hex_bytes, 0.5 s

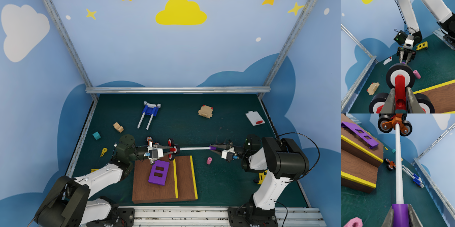R 198 785 412, -97 6 22, 13 -67 73, 20. L -10 683 351, 99 6 15, 9 52 -85, 14. Camera 892, -1 78 63, 100 1 0

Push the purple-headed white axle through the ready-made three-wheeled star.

8028057FF7FC80B803FFF8388277F08257E67E7FFF
